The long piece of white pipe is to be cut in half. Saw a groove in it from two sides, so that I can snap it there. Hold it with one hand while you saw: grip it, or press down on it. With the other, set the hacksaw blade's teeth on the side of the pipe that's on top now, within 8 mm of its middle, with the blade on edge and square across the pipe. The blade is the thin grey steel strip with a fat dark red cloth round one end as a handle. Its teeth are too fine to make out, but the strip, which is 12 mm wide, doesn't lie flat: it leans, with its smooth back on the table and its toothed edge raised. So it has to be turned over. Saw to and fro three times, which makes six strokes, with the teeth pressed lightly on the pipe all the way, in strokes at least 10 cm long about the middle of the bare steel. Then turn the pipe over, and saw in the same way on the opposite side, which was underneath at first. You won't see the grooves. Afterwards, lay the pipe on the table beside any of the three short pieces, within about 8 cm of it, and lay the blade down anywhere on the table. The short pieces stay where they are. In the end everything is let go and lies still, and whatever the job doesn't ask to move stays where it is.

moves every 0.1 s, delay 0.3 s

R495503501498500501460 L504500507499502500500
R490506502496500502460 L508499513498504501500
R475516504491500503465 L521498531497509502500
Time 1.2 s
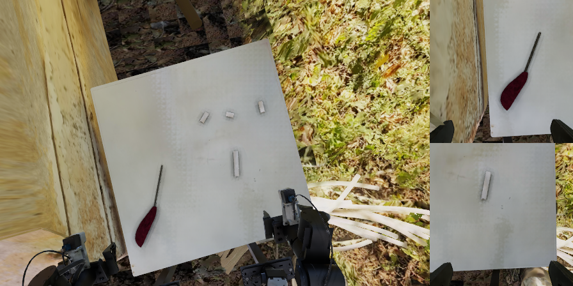C581 R547685228488588546598502522092 L415685199493588547597496522092

R460523505487500504483 L533493546497514504500
R443533504482502503492 L541489560500514507500
R434539504479505502500 L544488568503512509500
R426543504480509499500 L530482568510505509500
R424542505483513497500 L515475566516498509500
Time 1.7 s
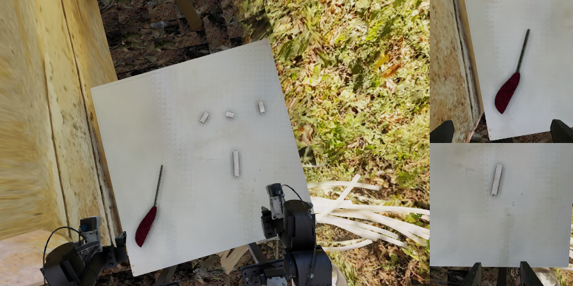C581 R537691229484592536596507525037 L423686210499591542600497509092

R422538505489516495500 L500467559521494505500
R421535507495518495500 L495462553523493502500
R419534506500519496500 L493461546523494499500
R418534504503519496500 L494461542522496498500
R417533502506520498500 L494462538521498497500
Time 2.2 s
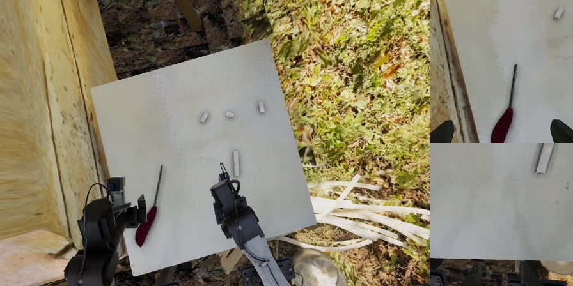C581 R505711229491599507598508520037 L433682238494584554600506501092

R415532502510520500500 L494463536521499496500
R415530501513521503500 L494465533520501495500
R415529501515521506500 L495467530519503495500
R424524501515520508500 L498471526516505496500
R434519500514519508500 L499474522514505497500
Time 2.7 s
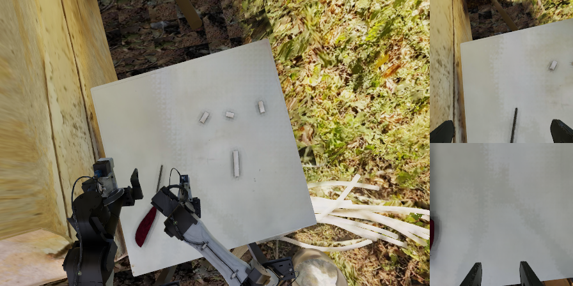C581 R469730226498600509600502505037 L431670255493564576600504506092

R453510502512516507500 L500479516511505498500
R466503505510513507500 L500482511508504498500
R481497507508509505500 L500485506506503499500
R488493508506506504500 L499487504505502499500
R492493507505504503500 L499488503505501500500
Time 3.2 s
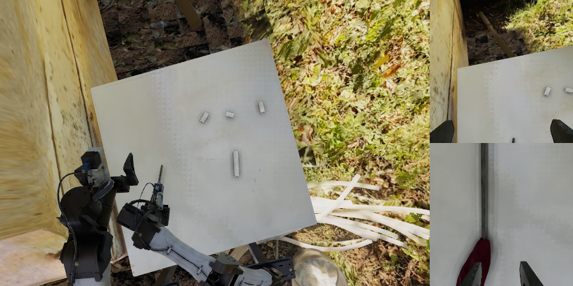C581 R442743222495597522599508489037 L430664265498550586600500503092

R492495505504502503500 L498489502504501500500
R493496504504501502500 L498490501503501500500
R493496504504501502500 L498491501
R494496503503501501500 L498491501
R495497502 L499494501
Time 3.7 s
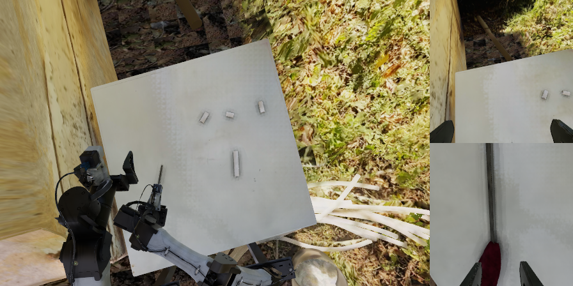C581 R440743223493596525598511483037 L430662266499548588600499501092

R498499500 L500497501
hold
hold
hold
hold
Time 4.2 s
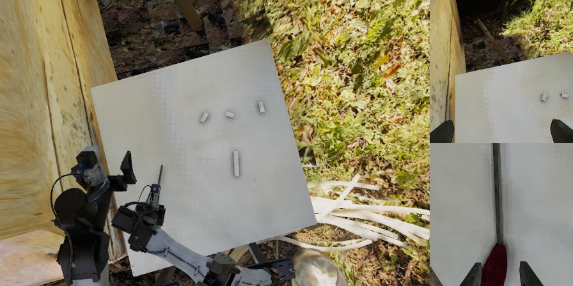C581 R438742224492596529598513483037 L430660266500546589600498501092

hold
R498509501
R495517502500499500500
R493536505
R494552507499497498500
R500555506498497495500
R505549505497498494500
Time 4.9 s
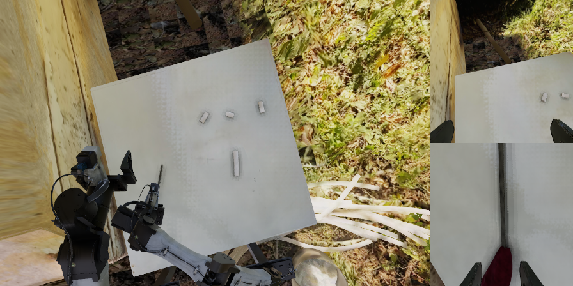C581 R436743225489595530597516483037 L430660266500546589600499500092

R506531505498498496500
R505519505499499498500
R506513503498499498495
R508514502498499497495
R508513502498499497491
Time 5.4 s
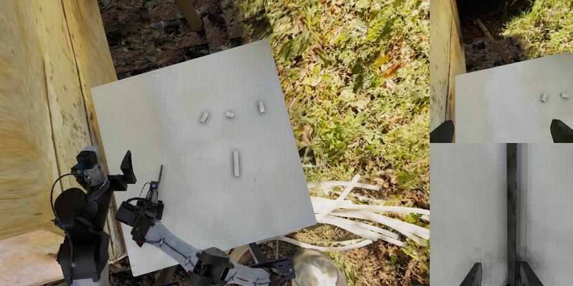C581 R433759227490595530598515484037 L430660266500546589600499500092

R508513501498499497493
R508513501498499497500
R509513501498499497500
R509513501498499497500
R509513499497499496500
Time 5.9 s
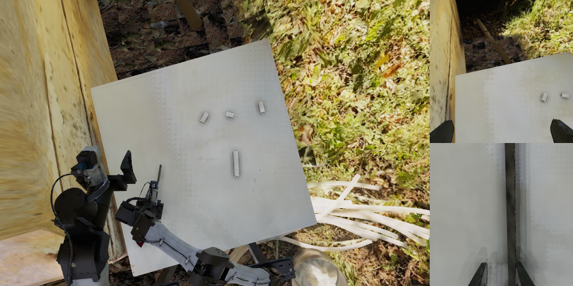C581 R432759227489595531597516485027 L430660266500546589600499500092

R509513499497499496474
R509512499497499497474
R507511499497500497492
R509512498497500497500
R509512498497501497500
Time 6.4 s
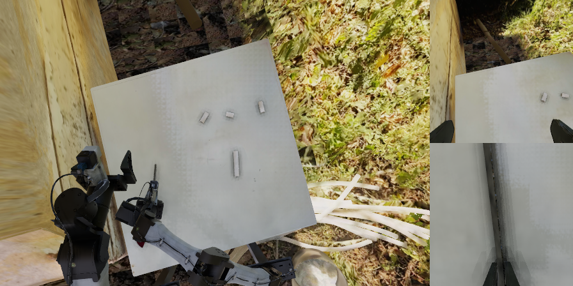C581 R432759228489594531598516486007 L430660266500546589600499500092

R509512498496501497500
R509513498496501497496
R509512498496501497496
R509504498496501497496
R509495499496501497496
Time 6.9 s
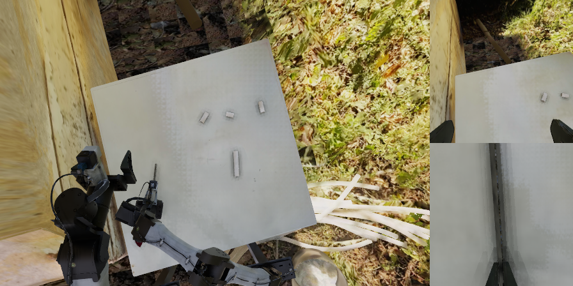C581 R432759228488594532598517487005 L430660266500546589600499500092

R517476508494500497496 L500502503502501502500
R526460516492499498496 L501503507503502504500
R542455534490497502500 L504512512504506510500
R553451546488494506500 L506519515505509514500
R563445548488491510500 L513527513506513519500
R567440545490487513500 L520528507508516522500
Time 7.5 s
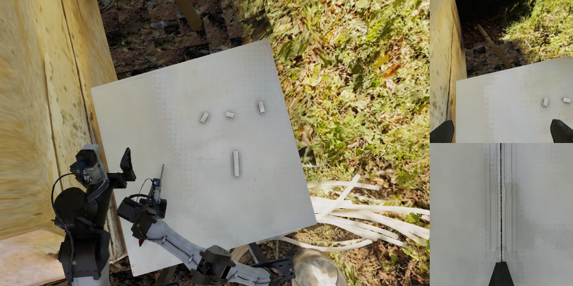C581 R440755230496597525599508486001 L429659269500542591600501500092

R566442539495482512500 L534536496511522527500
R564446534499478511500 L545543488513527530500
R557454527503474507500 L559556474514532533500
R552459522506473504500 L566565466515535535500
R541464515508472501500 L566570452516536535500
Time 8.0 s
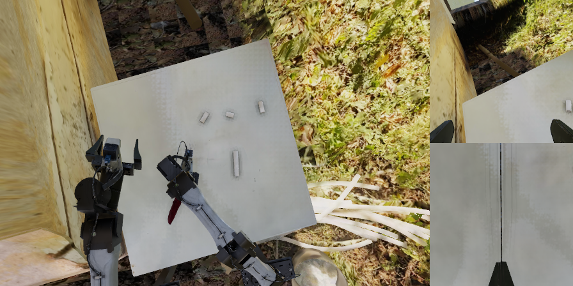C581 R471745253493599508599508489001 L431673278505529596595527487092

R534467511508472498500 L564568444517536534500
R526469507509473495500 L561562434518536531500
R521470506510474493500 L559557428519536529500
R514471502511475491500 L558552422520536526500
R512471501511477489500 L558550418521536524500
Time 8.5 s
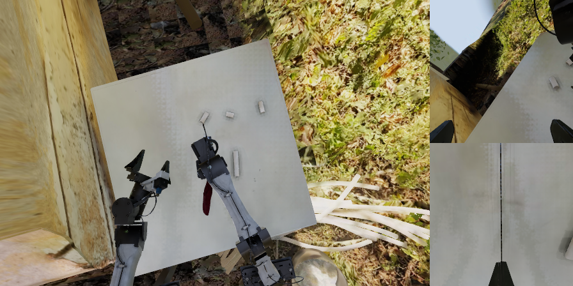C581 R493741262492600506598507516001 L450700267534515593565567465092

R501473495511478486500 L560547417521537522500
R490474491512479485500 L562548418520538520500
R479475484512480486500 L557546426516535517500
R475475482511483487500 L550545433513531515500
R482473489511488492500 L536531447510523510500
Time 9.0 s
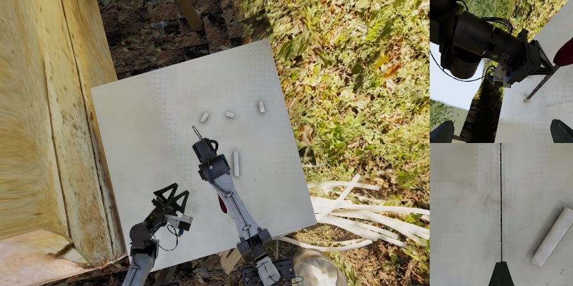C581 R498741263505599510590491544001 L469717242567505574525592471092

R489472495510493495500 L525523459507517507500
R497473499508496498500 L515515472503511504500
R498472501508498500500 L509511480500507503500
R498473501507499502500 L506509484498505501500
R497473500506499502500 L506508485497504501500
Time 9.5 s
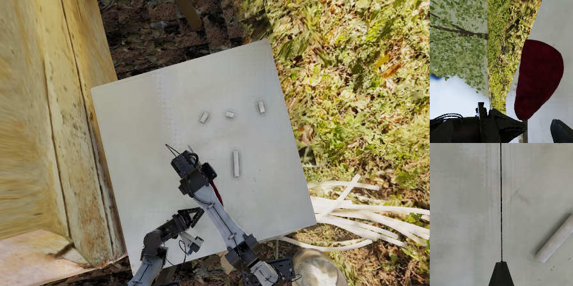C581 R490742256518597518577475559001 L484728225586506551503599484092

R495472500506499503500 L505509486496504501500
R495472500506499504500 L505509486497504501500
R495474501506499504500 L504506489497503500500
R497480501504499503500 L503503493
R499491501 L501501497
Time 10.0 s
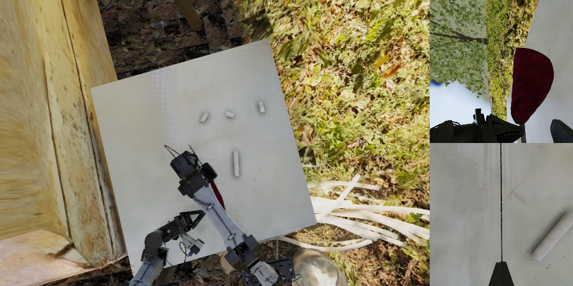C581 R491741256519596520576472559001 L486729223587506548501599485092

hold
R499502501
R499502501
hold
hold
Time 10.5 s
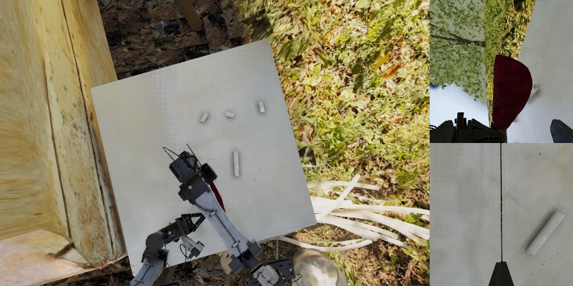C581 R490735256516596524576472559001 L487730221588508546500599483092

hold
R499502500
R500503500
R500503500
R500503500
R500503500 L506502503502499501500
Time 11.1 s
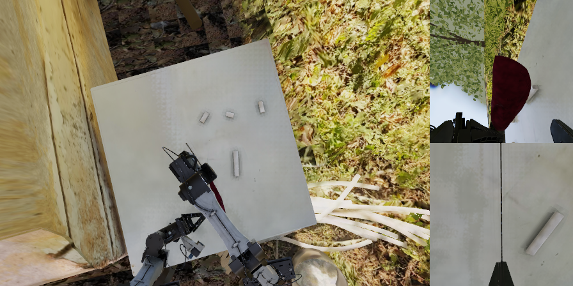C581 R490734257516596525576472559001 L487730221588507546501598483092

R500503500 L512505505504499502500
R500503500 L525510512505499504500
R500503500 L534513521507497506500
R500503500 L541508531509496505500
R500503500 L543506535508494504500
R500502500 L541505536506494503500
L540503535504494502500
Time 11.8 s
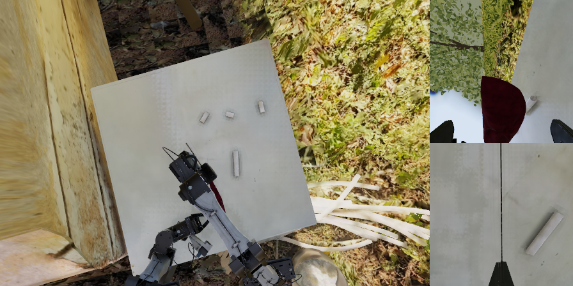C581 R490734257516596525576472559001 L496733222590509543497599486092

L531502531503494502500
L524501526503495501500
L515500520503495501500
L510501516502496501500
L506501512502497501491
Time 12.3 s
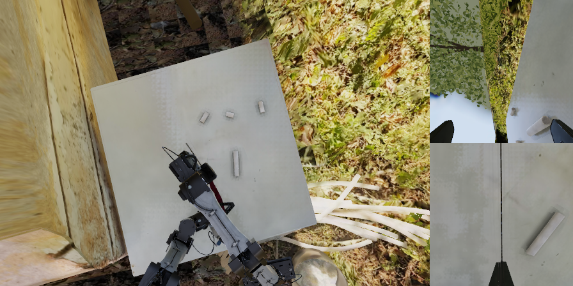C581 R490735257516596524576472559001 L513735231589509544495599490092

L504500511502497501491
L503500509502498501495
L503500509
L503500509
L503500508
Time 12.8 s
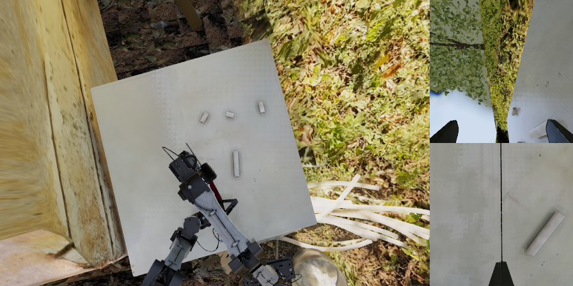C581 R490735257516596524576472559001 L515736234588509546495599491084

L502500506501498501487
L502499504501499500486
L502497503501499500493
R499501499 L502497501
R498501499 L502497501
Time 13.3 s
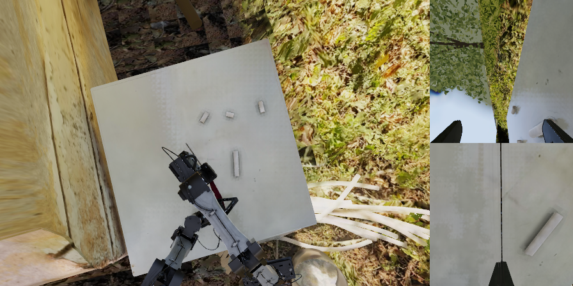C581 R490735257517595525575471560001 L516736235588510547494599491074

R498501499 L502497500
R498501499 L502497500501501499460
R498501498 L501497500501501499460
R498501498 L501499499500501500460
R498501498 L500500499501500500460
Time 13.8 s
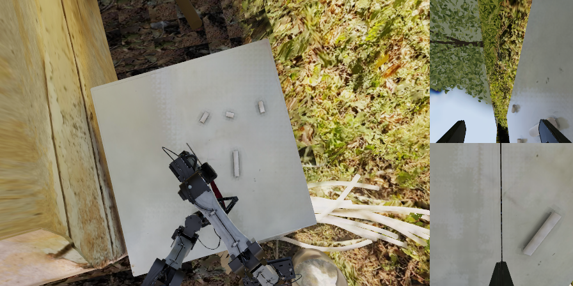C581 R491735257518595525575470560001 L516736236587510548493599491060

R498501498 L500499499501500500460
R498501498 L500500499501500500460
R498501498500501501536
R498501498500501501536
R500500499500499499521
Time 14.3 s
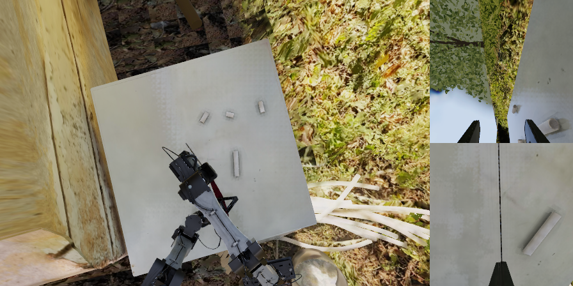C581 R491735257518595525575470560001 L516736236587510548494599491044

R504500501501497497500 L497501501
R505499502501497496500 L497502501
R505499502501497496500 L497501501
R504490500501497497500 L497502501
R502480498501498497500 L498502501
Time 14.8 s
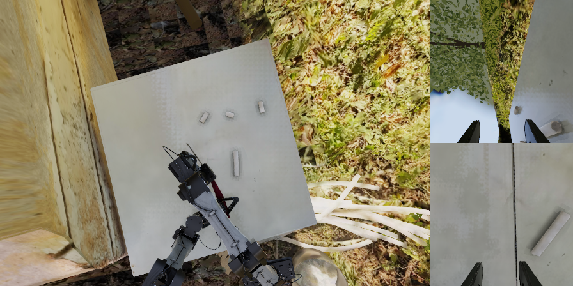C581 R489735256514596523578475557036 L517735236588509548494600493044

R509458503505504502500 L496501502498499500490
R514438511511509508500 L495500503498499499490
R535434523517517514500 L474488519494494492490
R554427532524525520500 L454476536490488486490
R563438532525526521500 L436463550486485480490
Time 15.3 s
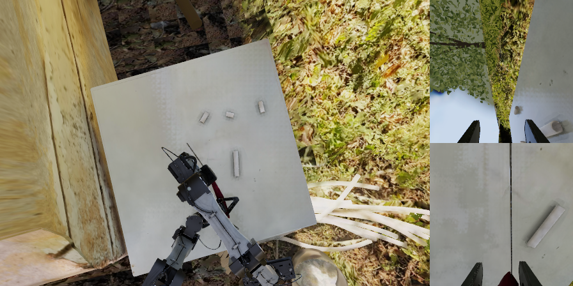C581 R490731254516596522577474558036 L517735236588509548494600493044

R559458522521524518500 L433451553486485475490
R543484511516518514500 L438434552488487470490
R533500506513514512500 L442425550489490467490
R527510501512511510500 L446417548490492463490
R525513499513510509500 L446412548490494461490
